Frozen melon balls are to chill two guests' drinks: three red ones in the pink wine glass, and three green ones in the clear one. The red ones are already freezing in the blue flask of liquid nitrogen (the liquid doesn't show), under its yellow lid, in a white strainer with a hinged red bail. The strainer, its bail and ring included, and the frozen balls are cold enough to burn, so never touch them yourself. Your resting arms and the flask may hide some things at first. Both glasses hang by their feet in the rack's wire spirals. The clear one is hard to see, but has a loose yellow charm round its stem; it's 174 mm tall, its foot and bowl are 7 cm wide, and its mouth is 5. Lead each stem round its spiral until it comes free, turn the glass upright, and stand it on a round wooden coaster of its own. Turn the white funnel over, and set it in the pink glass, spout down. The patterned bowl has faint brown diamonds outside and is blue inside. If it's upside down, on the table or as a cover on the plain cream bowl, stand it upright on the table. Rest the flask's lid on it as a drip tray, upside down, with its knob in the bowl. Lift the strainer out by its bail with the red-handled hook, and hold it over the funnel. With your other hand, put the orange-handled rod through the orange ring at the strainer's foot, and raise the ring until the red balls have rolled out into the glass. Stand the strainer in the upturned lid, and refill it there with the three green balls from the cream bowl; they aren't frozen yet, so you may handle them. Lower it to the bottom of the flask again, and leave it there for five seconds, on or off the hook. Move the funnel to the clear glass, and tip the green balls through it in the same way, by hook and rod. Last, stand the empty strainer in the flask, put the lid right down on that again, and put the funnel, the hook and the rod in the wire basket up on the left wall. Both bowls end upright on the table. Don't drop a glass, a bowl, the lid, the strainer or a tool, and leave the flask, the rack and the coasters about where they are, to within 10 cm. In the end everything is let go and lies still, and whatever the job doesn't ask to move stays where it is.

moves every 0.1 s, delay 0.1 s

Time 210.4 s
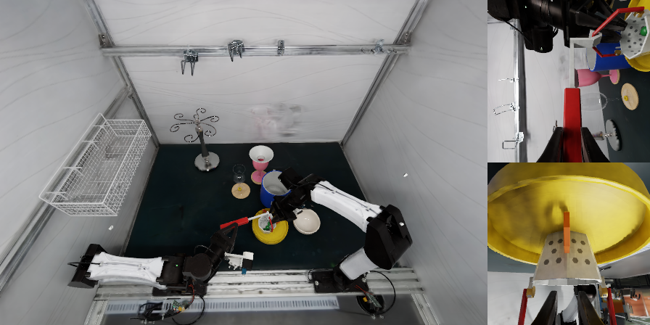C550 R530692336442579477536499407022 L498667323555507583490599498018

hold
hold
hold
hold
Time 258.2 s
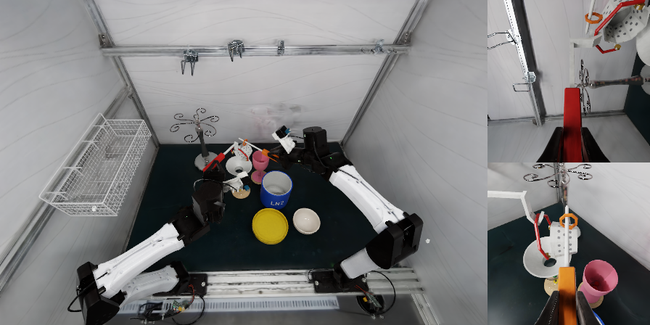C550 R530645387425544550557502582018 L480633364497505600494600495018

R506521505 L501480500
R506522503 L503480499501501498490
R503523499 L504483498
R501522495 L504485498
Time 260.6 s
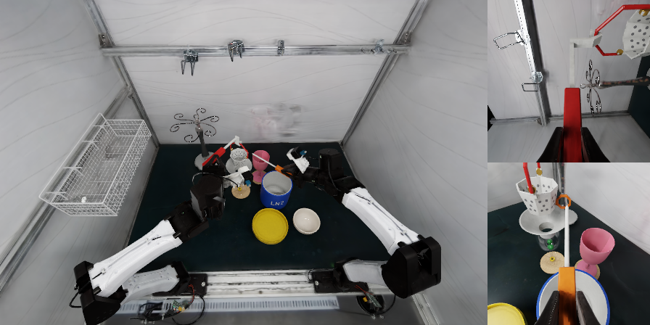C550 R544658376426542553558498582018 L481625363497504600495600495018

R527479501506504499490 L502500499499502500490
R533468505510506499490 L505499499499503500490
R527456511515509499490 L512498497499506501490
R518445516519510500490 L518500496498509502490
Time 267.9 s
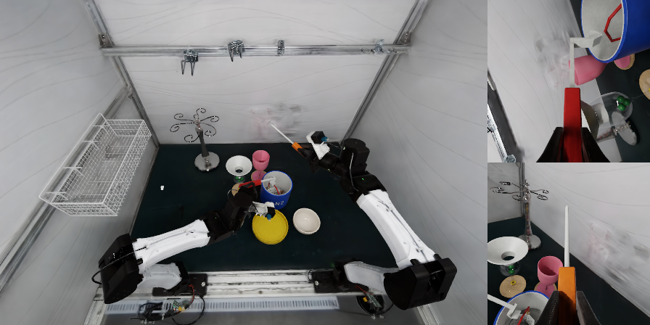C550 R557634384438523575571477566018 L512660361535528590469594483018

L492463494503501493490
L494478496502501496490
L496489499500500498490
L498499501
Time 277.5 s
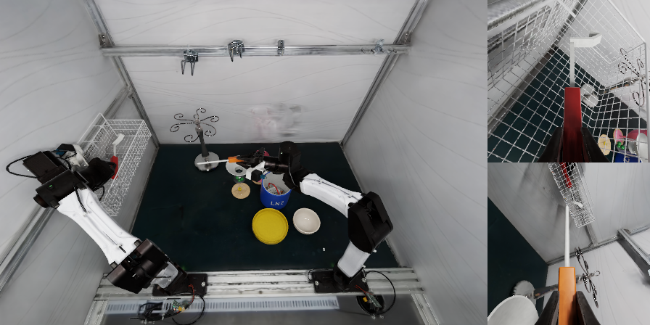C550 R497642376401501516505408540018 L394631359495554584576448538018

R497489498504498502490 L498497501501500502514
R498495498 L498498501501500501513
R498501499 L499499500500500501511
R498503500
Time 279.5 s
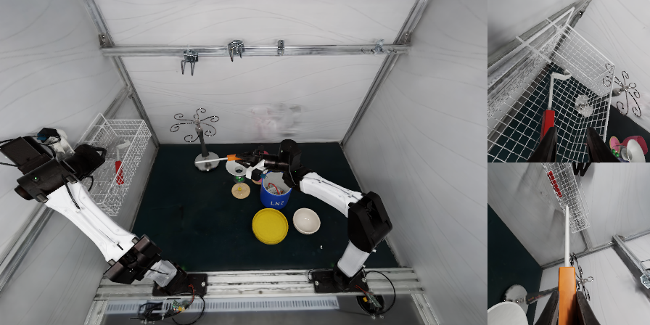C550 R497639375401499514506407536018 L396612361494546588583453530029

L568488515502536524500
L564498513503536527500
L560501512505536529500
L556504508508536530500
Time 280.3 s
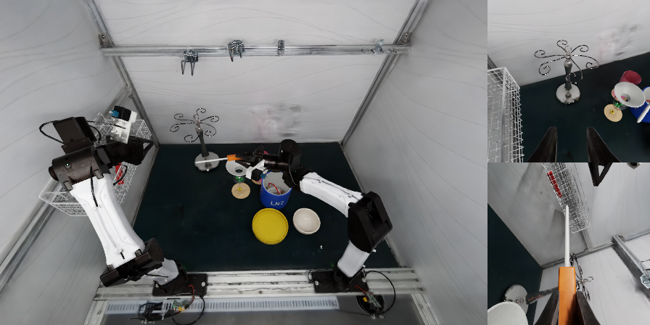C550 R497639375401499514506407536018 L433612367534546582591506459029

L544522500515540528500
L544528495516541526500
L544528492519542524500
L545526488523543522500
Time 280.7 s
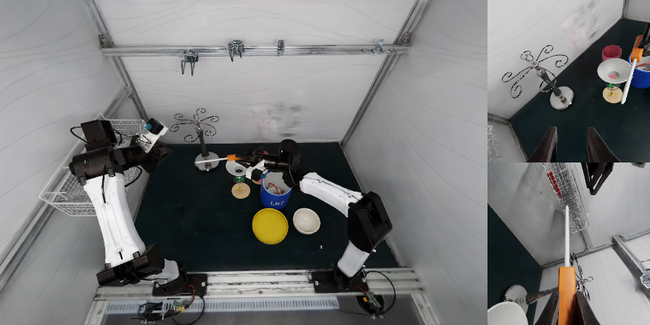C550 R497639375401499514506407536018 L446621366552550570563533430029

L545526486525543520500
L541522485525539516500
L536518485523535513500
L523509490517524507500
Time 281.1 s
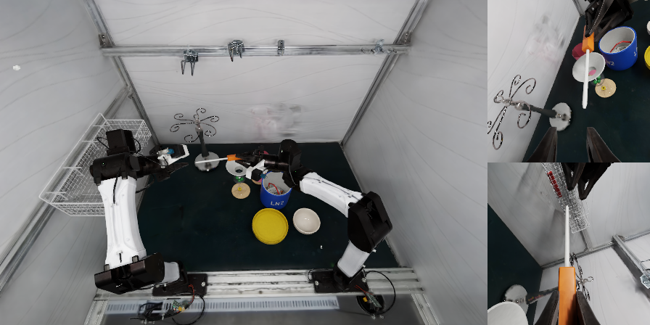C550 R497639375401499514506407536018 L458629362567549556525557421029

L514503494511515503500
L508501497506508499500
L507501497502505497500
L506501497500504496500
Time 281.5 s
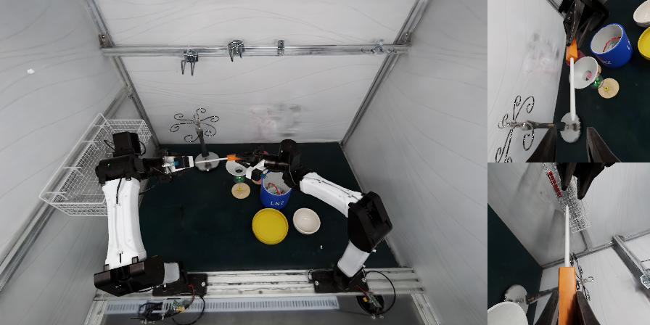C550 R497639375401499514506407536018 L460630361570547554513565426029

L506501497500503496500
L505501498499502497500
L503501498
L502499499
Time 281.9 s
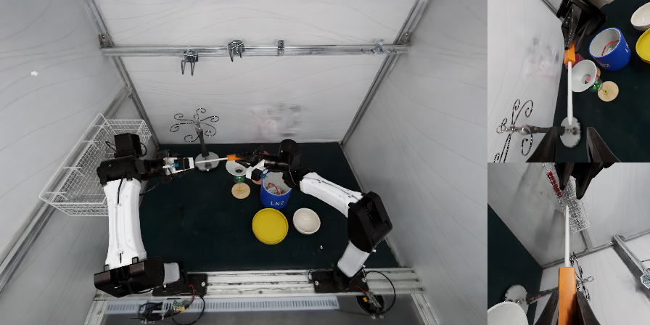C550 R497639375401499514506407537018 L461630361572545552513565425029

hold
hold
hold
hold
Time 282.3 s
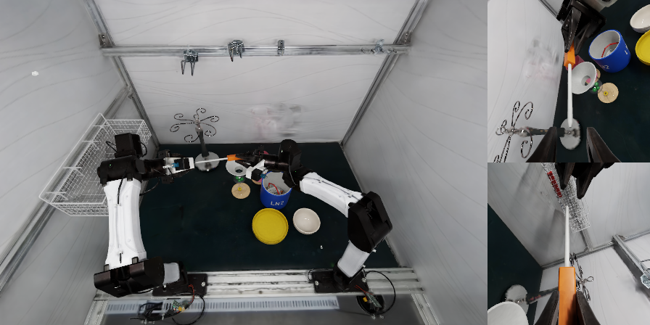C550 R497639375401499514506407537018 L461630361573545552513565425029

L505506507
L511512514499498499500
L509511514
L502506512501496501500
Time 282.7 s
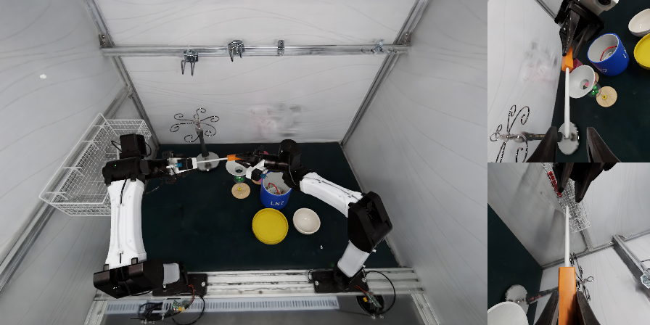C550 R497639375401499514506407537018 L466633362575544549513563423029

L495500510502496502500
L495501507502497502500
L496502505501497502500
L496503504500497502500
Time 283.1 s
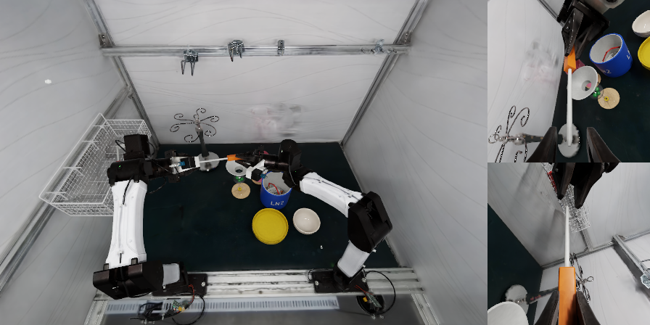C550 R497639375401499514506407537018 L465633363574543551514564425029

L496503503
L500503503
L503503504
L508506507
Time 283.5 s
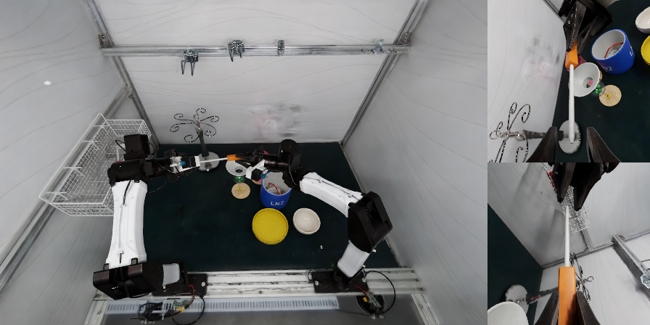C550 R497639375401499514506407537018 L465633364573544553515564425029

L511507509
L508505508
L507503508
L506502508
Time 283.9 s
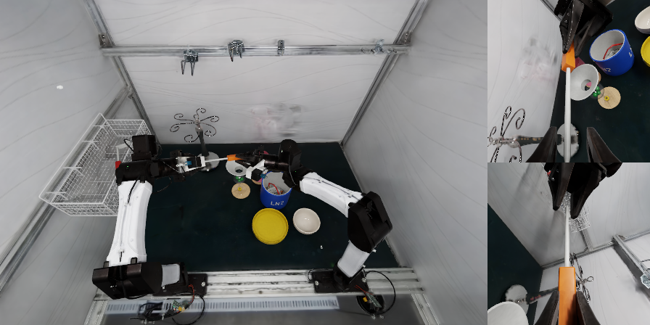C550 R497639375401499514506407537018 L468636366573545552514564424029

L507503508
L505502506
L504502507
L504504507
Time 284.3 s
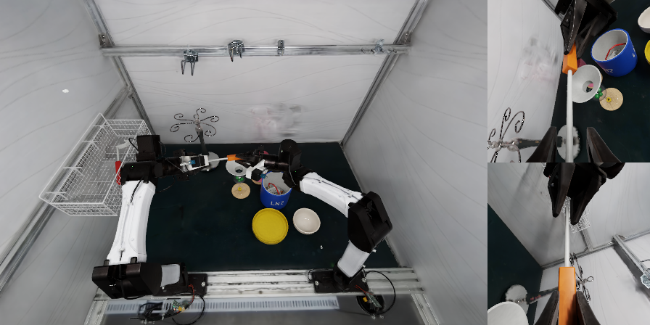C550 R497639375401499514506407537018 L470637368573545552515564425029

L505504507
L503502504
L501499502
L500499501501500500491
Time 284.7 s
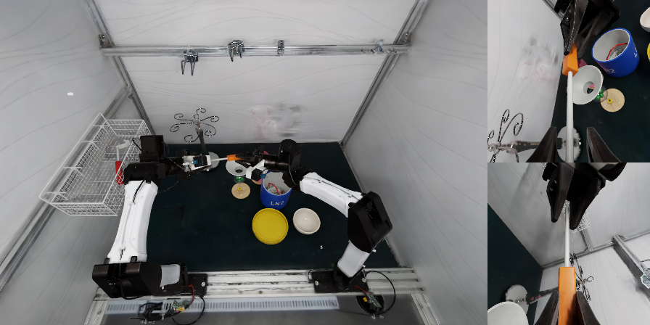C550 R497639375401499514506407537018 L471638369572545552515564425029

L500499501501500500491
L500499501501500500488
L500499501501501500493
hold
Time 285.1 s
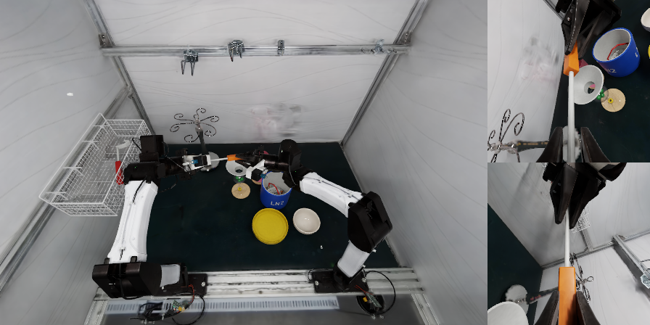C550 R497639375401499514506407537018 L471638369572545553515564425015

hold
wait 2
L500500500500500500493
L500500500500500500493
hold
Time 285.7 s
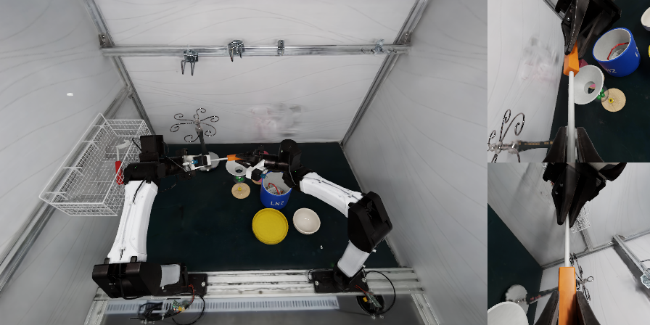C550 R497639375401499514506407537018 L471638369572545553515565425006

hold
hold
hold
L501500500500500500495
L501500500500500500495
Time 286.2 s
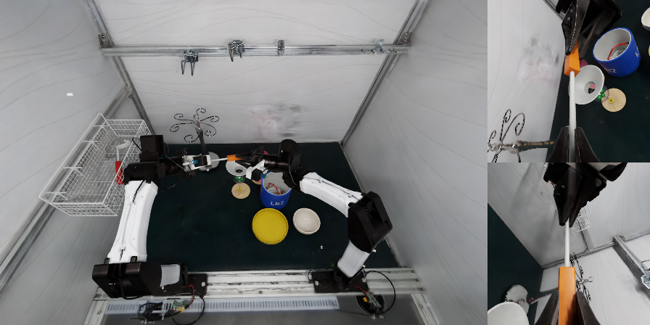C550 R497639375401499514506407537018 L471638369572545553515565425006

L500500500500500500494
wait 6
R500500499500500500514
R500500500500500500514
R500500500500500500513
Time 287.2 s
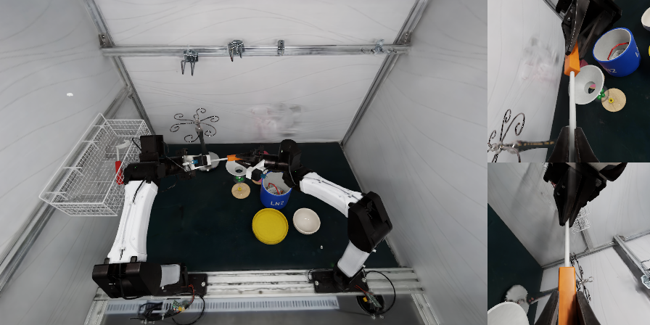C550 R497639375401499514506407537030 L471638369572545553515565425006

hold
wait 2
R500501500500500500505
R500500499500500500505
R500501500
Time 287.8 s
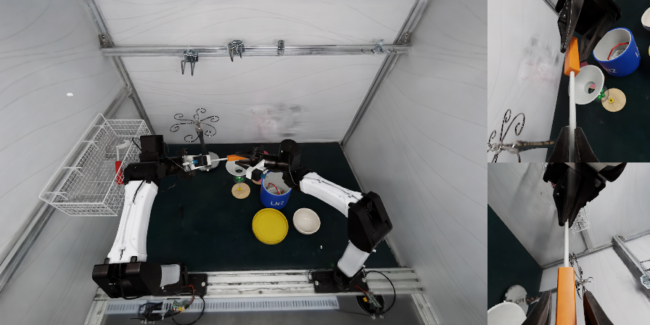C550 R497639375401499514506407536035 L471638369572545553515565425006

hold
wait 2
R510499498
R520498496
R519498495
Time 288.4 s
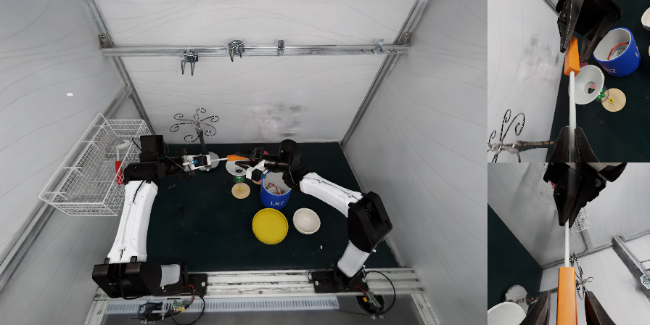C550 R497640375401499514506407537035 L471638369572545553515565425006

R522493494502500501500
R520493493
R519497493
R517497495
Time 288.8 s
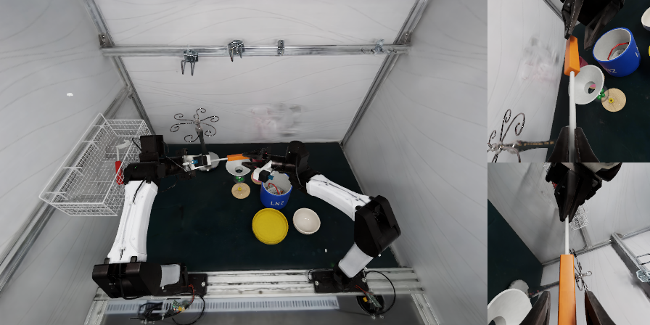C550 R504639374401499515507407536035 L471638369572545553515565425006

R514497495
R510498494
R509498495
R509499497
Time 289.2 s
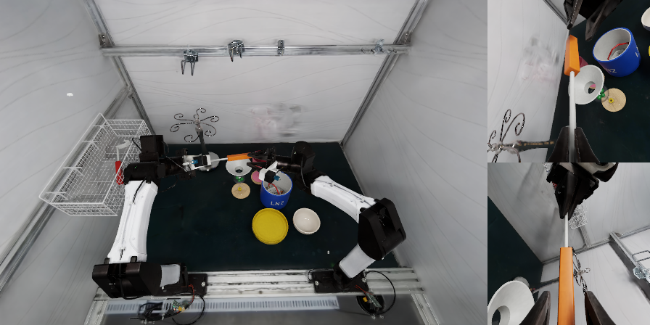C550 R508639374401499515507407536035 L471638369572545553515565425006

R510500498
R511501498499500500500
R508500497
R505498497
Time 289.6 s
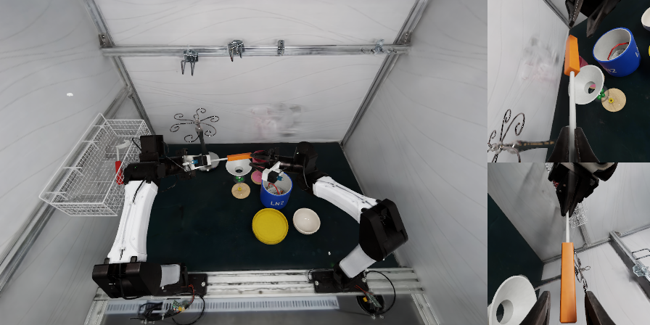C550 R511640374401499515507407536035 L471638369572545553515565425006

R503497497
R502498497
R502498498
R502498498
R502498498
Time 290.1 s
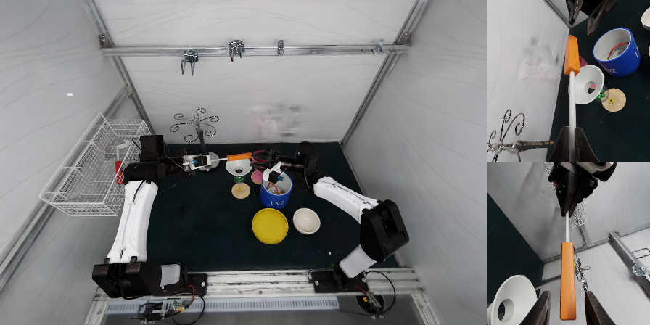C550 R511640374401499515507407536035 L471638369572545553515565425006

R502499498
hold
hold
R500502501
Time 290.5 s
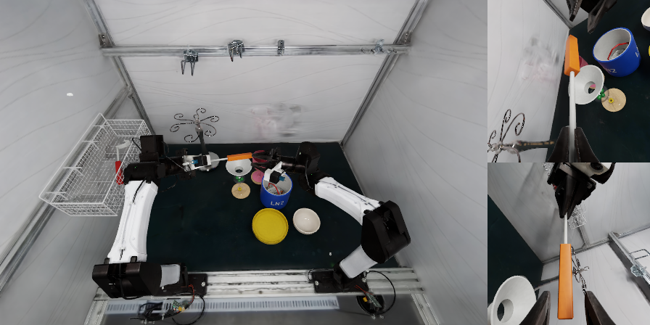C550 R511639373401498515507407536035 L471638369572545553515565425006

R499502501
R499502501
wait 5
L488494498501496501495
L476488496501491502494
L465481492502487503495
L458473489504485504495
L459469486506485505495
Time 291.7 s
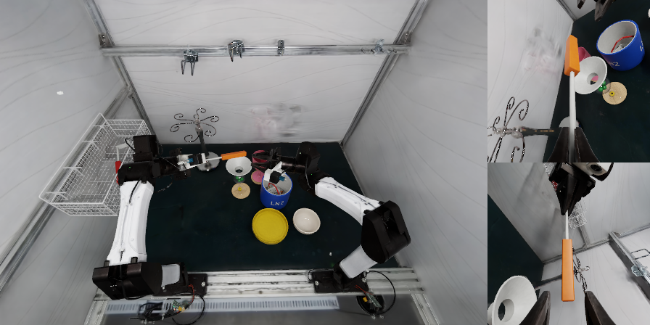C550 R511639373401498515507407536035 L464636369567546558520564426006

L460471485505486505495
L461474485504486505495
L460476486503485505495
L461477485502485505495
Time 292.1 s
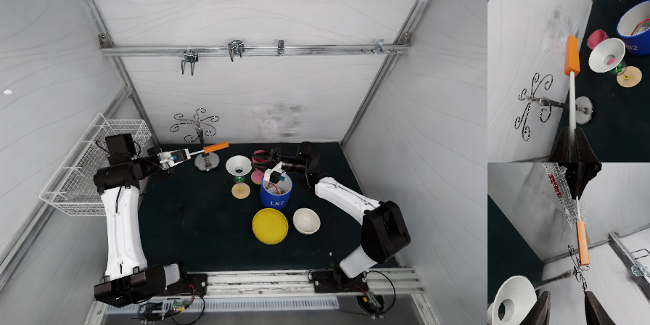C550 R511639373401498515507407536035 L449626366553545572530570435006

L461477485502485505495
L461478486502486504495
L461480488502486504494
L460483490501486503495
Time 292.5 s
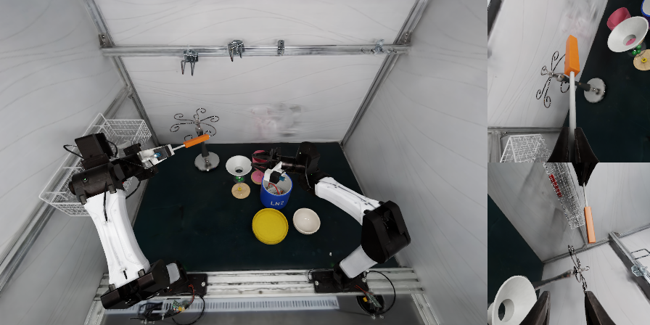C550 R511639373401498515507407536035 L438619362539544581536574443006

L461482490501486503495
L461481490502486503495
L461481490502486504495
L460482490502487503494
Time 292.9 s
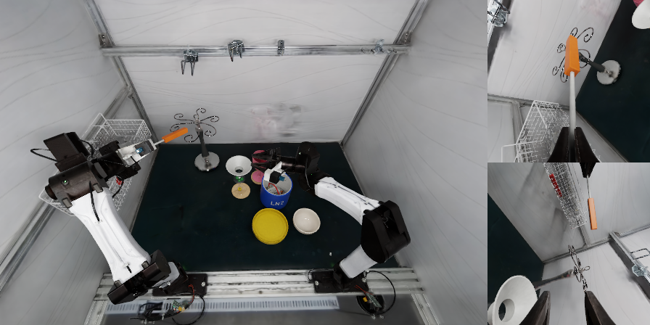C550 R511640373401499515507407537035 L422611359521543588542577452006

L459484492501487503495
L457486493501487503495
L459487494501488503494
L458489496502488503494
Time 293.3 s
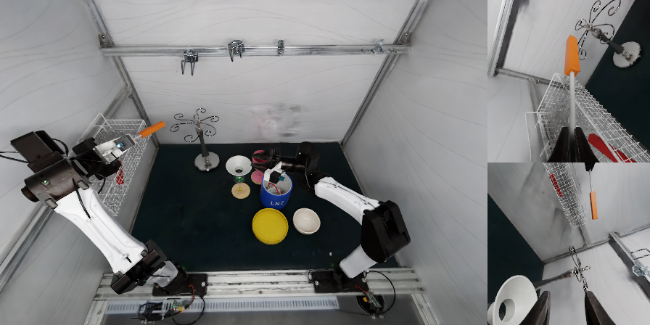C550 R511640373401499515507407537035 L408606357506541591546580461006

L460491497502489502495
L465493498501490502495
L468492500502491502495
L477493499502493502495
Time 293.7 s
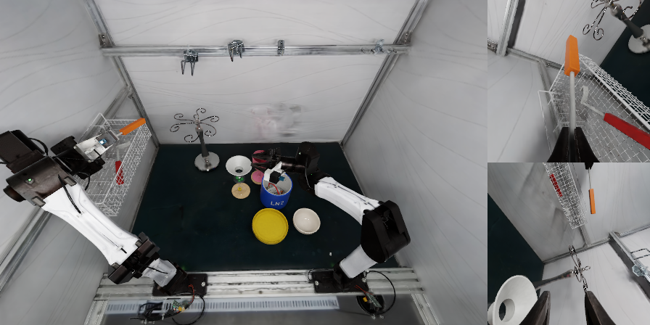C550 R511640373401499515507407537035 L397604357497540592547581466006

L480494499502494501494
L481493499502494502495
L481492500502495502494
L482494500502495502495
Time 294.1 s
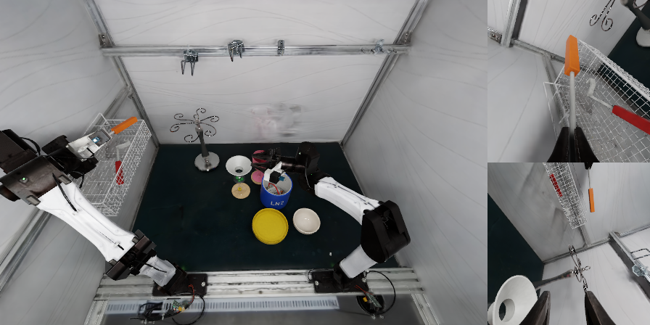C550 R511640373401499515507407537035 L393603357493539592548582469006

L484495500501495502495
L485496499501495501494
L484495499502495501495
L485496499501495501494
